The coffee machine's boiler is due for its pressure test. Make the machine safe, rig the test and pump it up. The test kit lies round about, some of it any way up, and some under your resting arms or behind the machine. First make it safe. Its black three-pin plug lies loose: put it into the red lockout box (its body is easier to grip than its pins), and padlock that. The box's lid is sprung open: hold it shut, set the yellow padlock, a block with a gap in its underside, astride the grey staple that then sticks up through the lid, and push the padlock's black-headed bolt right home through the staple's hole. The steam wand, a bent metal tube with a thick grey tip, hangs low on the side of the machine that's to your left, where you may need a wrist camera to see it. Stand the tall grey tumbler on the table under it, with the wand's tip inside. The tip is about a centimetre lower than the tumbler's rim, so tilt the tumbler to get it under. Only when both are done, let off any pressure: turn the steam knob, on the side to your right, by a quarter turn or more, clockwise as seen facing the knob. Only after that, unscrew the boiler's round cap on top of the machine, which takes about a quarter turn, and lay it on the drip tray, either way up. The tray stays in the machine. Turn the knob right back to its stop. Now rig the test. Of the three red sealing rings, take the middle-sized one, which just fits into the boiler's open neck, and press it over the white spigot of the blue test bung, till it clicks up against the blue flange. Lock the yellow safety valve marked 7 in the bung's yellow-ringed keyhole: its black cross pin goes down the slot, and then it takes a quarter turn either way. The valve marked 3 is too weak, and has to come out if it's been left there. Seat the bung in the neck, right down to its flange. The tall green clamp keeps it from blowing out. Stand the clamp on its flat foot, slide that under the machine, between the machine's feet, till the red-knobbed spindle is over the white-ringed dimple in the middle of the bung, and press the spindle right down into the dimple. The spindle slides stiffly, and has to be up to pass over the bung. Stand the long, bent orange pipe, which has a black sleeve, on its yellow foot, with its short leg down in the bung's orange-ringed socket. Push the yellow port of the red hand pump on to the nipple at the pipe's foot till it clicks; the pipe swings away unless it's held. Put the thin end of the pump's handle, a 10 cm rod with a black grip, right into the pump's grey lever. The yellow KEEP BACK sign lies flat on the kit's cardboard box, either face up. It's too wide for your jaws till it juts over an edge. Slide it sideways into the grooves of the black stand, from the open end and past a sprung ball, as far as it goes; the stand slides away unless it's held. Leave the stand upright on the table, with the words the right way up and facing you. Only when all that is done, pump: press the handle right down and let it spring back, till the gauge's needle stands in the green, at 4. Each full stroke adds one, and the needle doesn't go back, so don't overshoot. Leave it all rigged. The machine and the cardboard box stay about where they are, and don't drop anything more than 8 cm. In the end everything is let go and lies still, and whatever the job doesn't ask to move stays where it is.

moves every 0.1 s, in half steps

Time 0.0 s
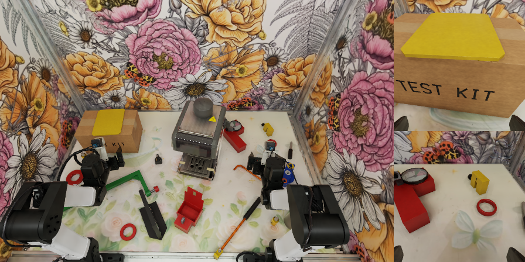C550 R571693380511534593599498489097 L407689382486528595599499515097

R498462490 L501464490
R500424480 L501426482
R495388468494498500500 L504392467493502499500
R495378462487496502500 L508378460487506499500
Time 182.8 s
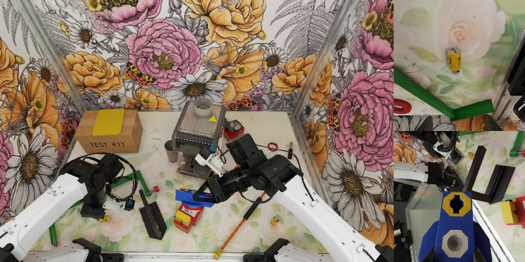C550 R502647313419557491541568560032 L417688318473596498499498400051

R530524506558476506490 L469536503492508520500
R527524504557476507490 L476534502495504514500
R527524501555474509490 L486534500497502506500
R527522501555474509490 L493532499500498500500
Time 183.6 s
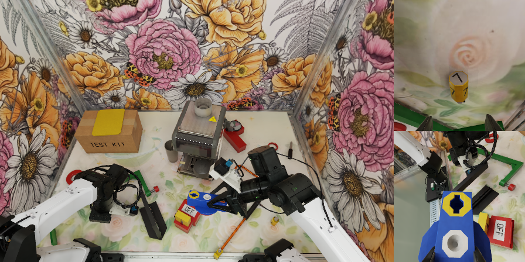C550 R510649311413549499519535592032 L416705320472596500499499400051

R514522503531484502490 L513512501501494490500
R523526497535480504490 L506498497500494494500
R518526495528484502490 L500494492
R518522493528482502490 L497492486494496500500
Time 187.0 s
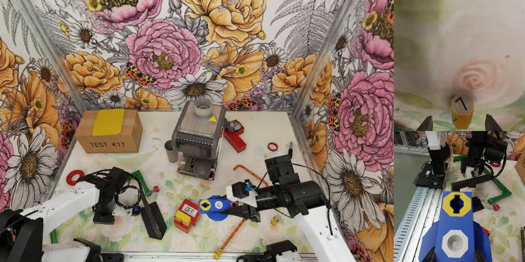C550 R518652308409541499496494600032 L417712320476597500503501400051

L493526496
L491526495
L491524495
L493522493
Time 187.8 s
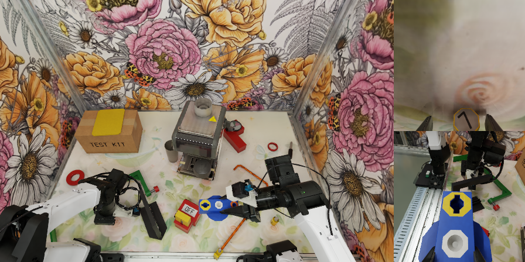C550 R518652308409541499496494600032 L416715321476597501503502400051

L494508489
L494508489
L496506490
L496504493
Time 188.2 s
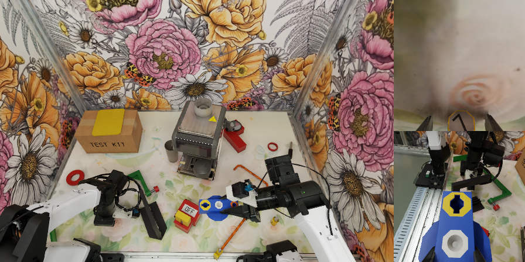C550 R518652308409541499496494600032 L416716320476597500502500400051

L497502497
hold
hold
hold
L500500500500500500460
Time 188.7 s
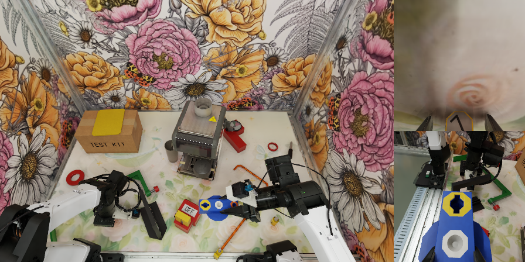C550 R518652308409541499496494600032 L415716320476597499502500400042

L500500500500500500460
L500500500500500500467
L500500500500500500479
L500500500500500500479
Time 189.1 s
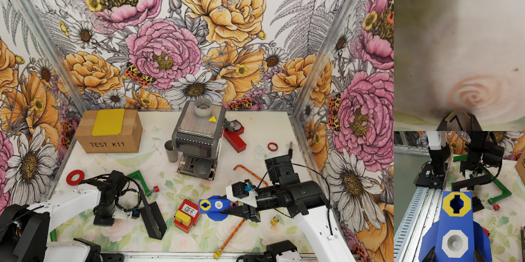C550 R518652308409541499496494600032 L415716320476597499502500400022

L500500500500500500479
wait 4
L500462500
L500424500
L500392500501502499490
L500380500503504497490
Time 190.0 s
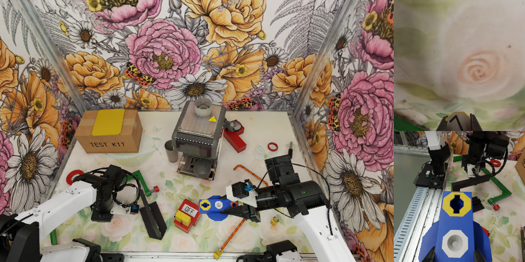C550 R518652308409541499496494600032 L416706322477597503502504400022

L497390483501512493490
L497400469500518486490
L501408467502524480490
L506412470505528477490
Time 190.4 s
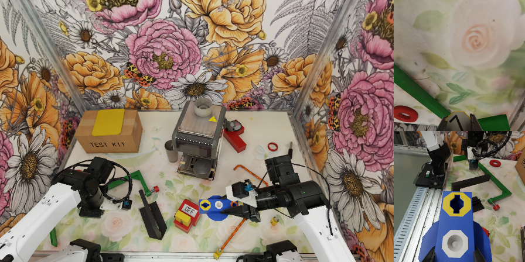C550 R518652308409541499496494600032 L415691321483598510496509400022

L519420474505532474490
L529426478504532473490
L545430479504532470490
L555432480504530467490
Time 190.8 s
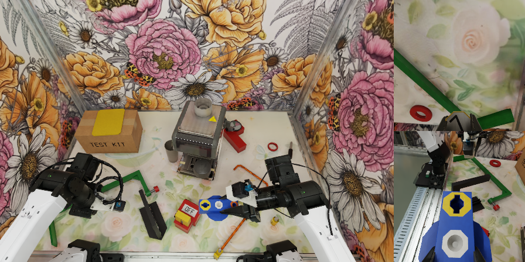C550 R518652308409541499496494600032 L418680319496599514484514402022

L570432479503528462490
L580432477503528456490
L591436477502528455490
L599440475500526453490
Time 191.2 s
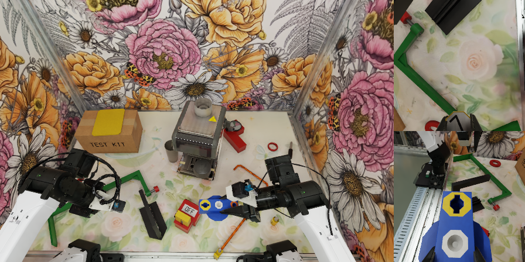C550 R518652308409541499496494600032 L427672317515598515474519405022

L584450478499520460490
L584450481498516462490
L587446484498514459490
L578450489498512465490
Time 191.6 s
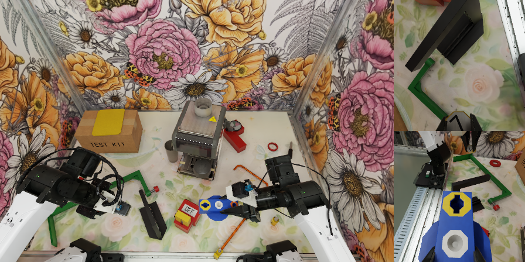C550 R518652308409541499496494600032 L438666314531594512468523408022

L583444491496512460490
L592438494495514459490
L603426496493518455490
L606418499493518452490
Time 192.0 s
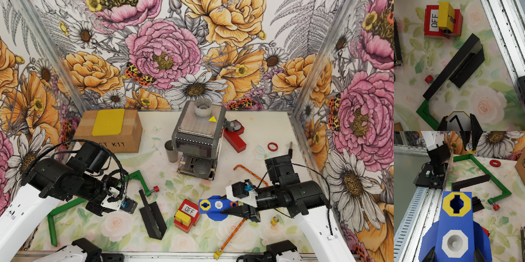C550 R518652308409541499496494600032 L450660313544590505464523410022

L605414504493516452490
L603412502492516453490
L602406504489518454490
L601406505486518456490
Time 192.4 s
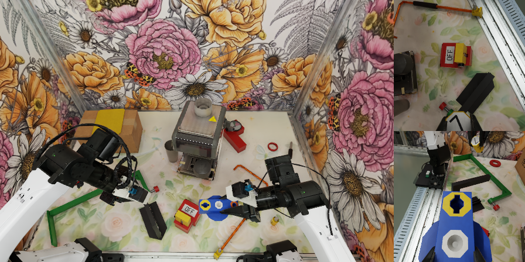C550 R518652308409541499496494600032 L463650316558581496461524411022

L600408502484520456490
L599410495481520459490
L597414488478522462490
L596418481475522462490
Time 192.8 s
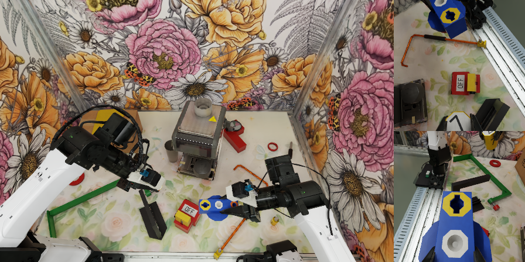C550 R518652308409541499496494600032 L476641318568572484457522413022

L594426471471524467490
L591432466467524468490
L593436459464526471490
L590440453460528473490
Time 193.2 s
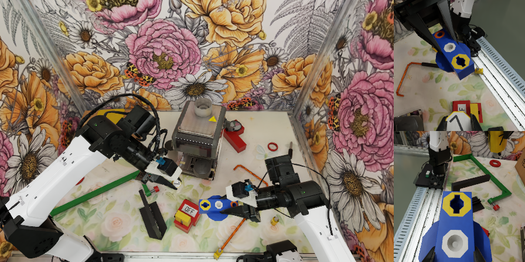C550 R518652308409541499496494600032 L490635317572561467449515415022

L591446446457528475490
L587450444456528477490
L567456451464522480490
L556458456467520479490
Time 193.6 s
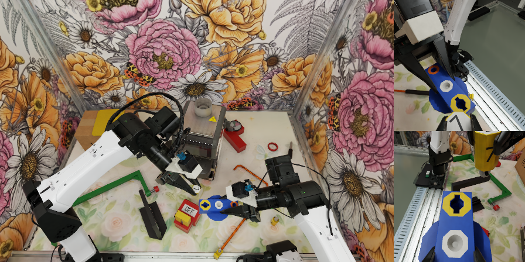C550 R518652308409541499496494600032 L502634312570550449440502420022

L549458461471518481490
L543458467477516481490
L538468472481516482490
L531476474483514483490
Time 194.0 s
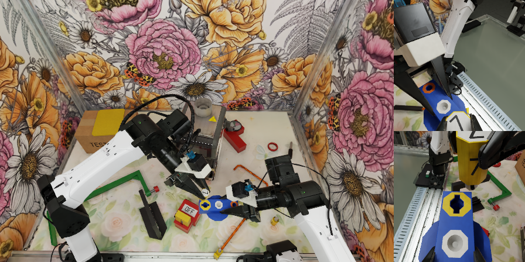C550 R518652308409541499496494600032 L508634309568543441436496423022

L524476478486510483490
L517480480490508485490
L508486483491508486490
L505490483493506487490
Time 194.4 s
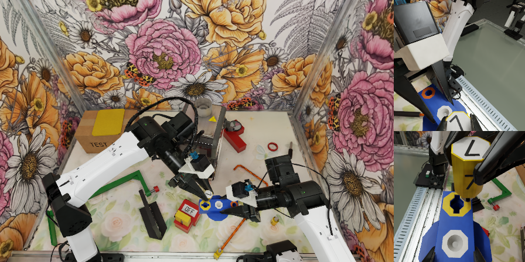C550 R518652308409541499496494600032 L510635309568540439435495424022

L504490484494506489490
L504490484495506487490
L501482484497506486490
L500480483498506487490
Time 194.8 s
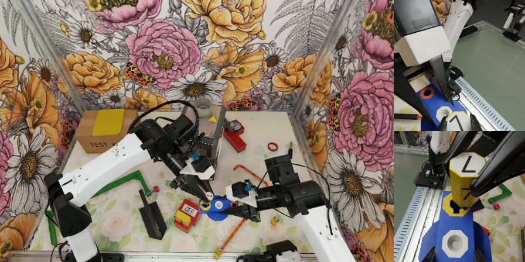C550 R518652308409541499496494600032 L510637308568538438435494425022

L498480484500504489490
L498480484501504490490
L498480484500504492490
L500480486500504492490
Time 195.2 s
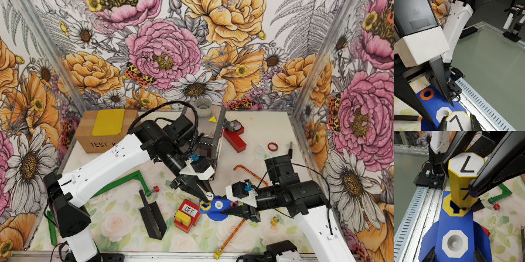C550 R518652308409541499496494600032 L510637308568537437434495425022

L497480486498504493490
L498480487498504493490
L497482489498504493490
L498486493
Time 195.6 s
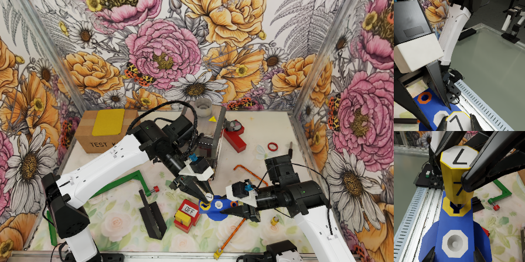C550 R518652308409541499496494600032 L510636307568536437433496426022

L498490496
L500494497
L501496499
hold
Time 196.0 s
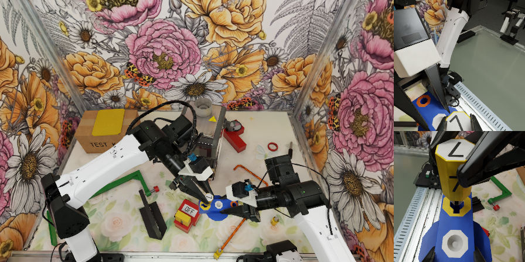C550 R518652308409541499496494600032 L510635307568535436433496426022

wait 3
L499504501
L494510503
L494512503
L496512502
L496512502
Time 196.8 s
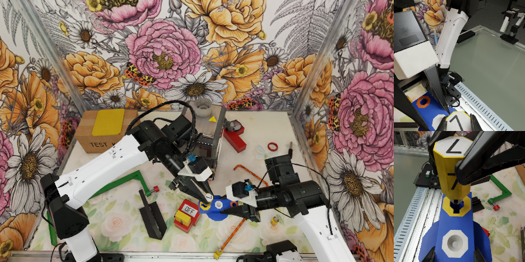C550 R518652308409541499496494600032 L510635306568535436432498427022

L496512502
L496512502
L497512500
L499508501
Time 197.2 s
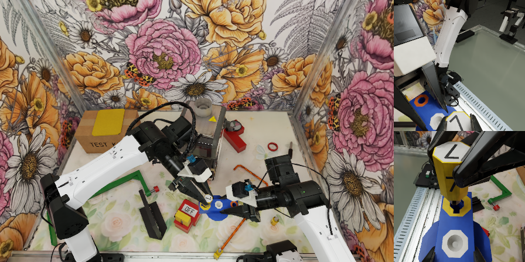C550 R518652308409541499496494600032 L510636306568535435432497427022

L500504503
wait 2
L499506504
L499510507
L499514507
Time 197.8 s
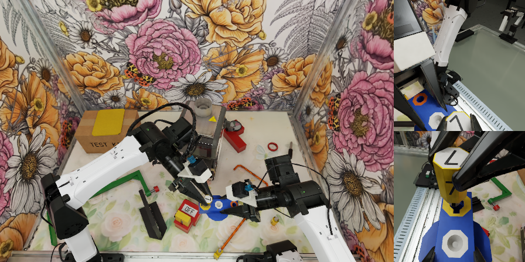C550 R518652308409541499496494600032 L509637306568535435432496427022

L499516507
L499514507
L500508506
L500502503
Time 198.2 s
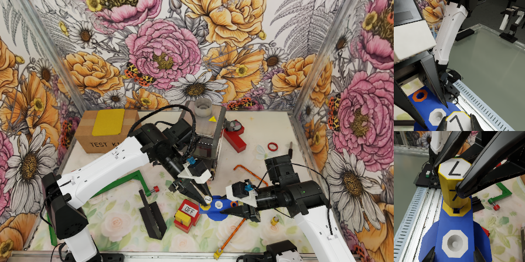C550 R518652308409541499496494600032 L509639307568535435432496427022

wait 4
L499506504
L499512504
L499516504
L497518503
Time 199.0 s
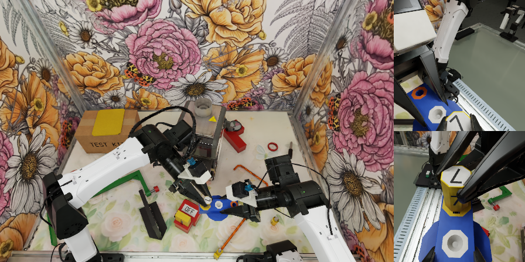C550 R518652308409541499496494600032 L509641307568535435432495427022

L499510501
hold
hold
hold
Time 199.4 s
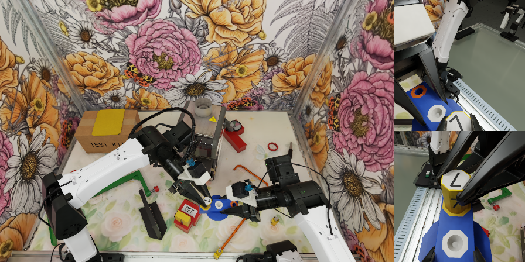C550 R518652308409541499496494600032 L509641307568534435432496427022

hold
L500502503503484500490
L500502503504468498490
L503500506506456500490
L510500510502448504490
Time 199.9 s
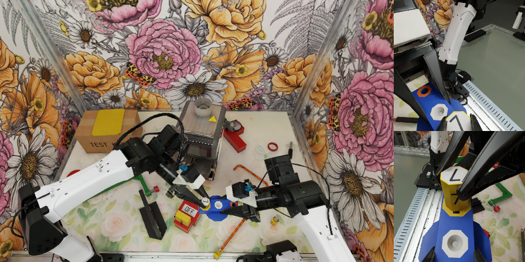C550 R517651307408540498495493600032 L508640306578532446441506419022

R502504504 L512504514496442510490
R503506503 L513508518495438509490
R503506503496504496490 L512508520496438507490
R503506503496506496490 L512506520496438504490
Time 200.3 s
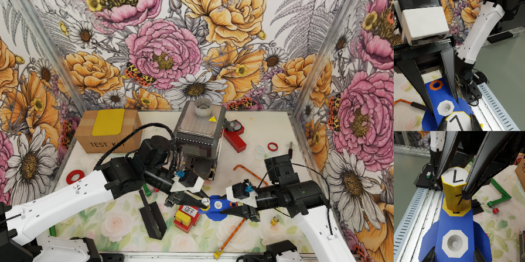C550 R517651307408539498494491599032 L508640306589533468464506407022

R503506503496504496490 L512506520496438504490
R503506503496504496490 L509508520494438503490
R503506503496504496490 L507508518496438502490
R503504503 L507506518497438500490
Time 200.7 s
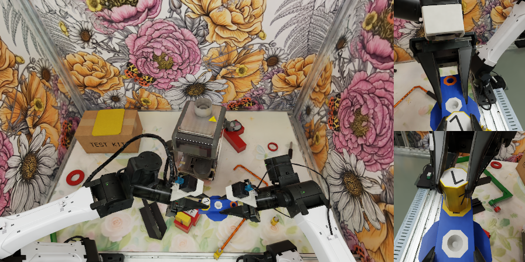C550 R517652307408540498495494600032 L509640307594533493490508401022

R503504503 L507506518497438500490
R502504504 L505504518497438497490
R502502504 L505504518498438496490
L502502518498438496490
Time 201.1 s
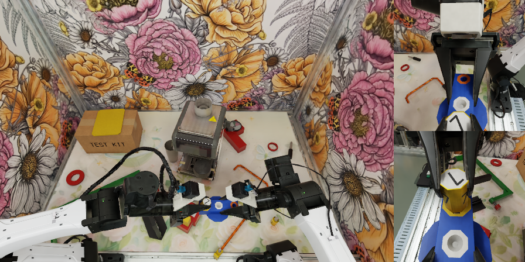C550 R518652307409541499496495600032 L509641307593532519516510402022

L500502520498438496490
L499500518500438494490
L499500518501438493490
R499500504 L499502518501436493490
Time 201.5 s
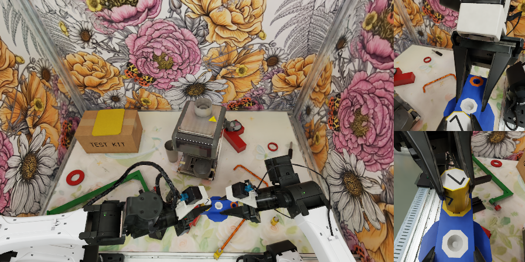C550 R518652307409541498496494600032 L509641307586530542541511409022

R500500506 L498504520501436493490
R500500503 L498502520503436494490
L498498517503436494490
R497496500 L495496514503436494490
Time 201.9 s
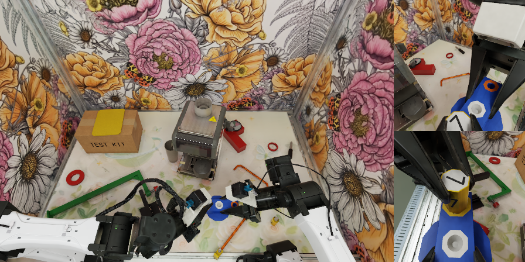C550 R518653308410543500497494600032 L509642308571528564564513424022

R496496499 L495494511503452494490
R496494496 L495494509503468494490
R497496494 L494494506503482494490
R497496494 L497496503503486497490
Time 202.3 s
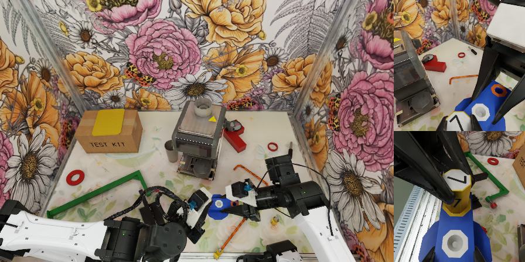C550 R518652309409542501497492600032 L509641309564526572572511432022

R498498493 L499496501503488500490
R498498493 L499498501503490500490
R498498493 L499498501503492500490
R497498494 L499498501503494500490
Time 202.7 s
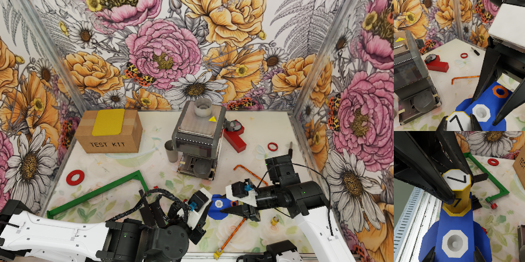C550 R518652308409542501497492600032 L509641308562525575575512434022

R498500496
R498500496
hold
R498500496
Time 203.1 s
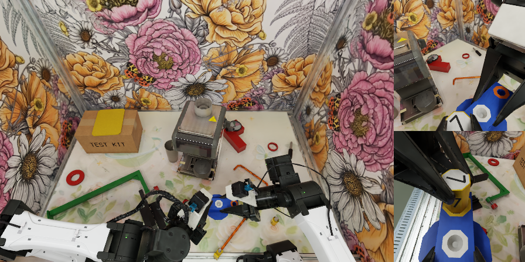C550 R518652308409542501497493600032 L509641308560525576576512436022

hold
L500498503500500500516
L500500503500500500516
L500500503500500500515
hold
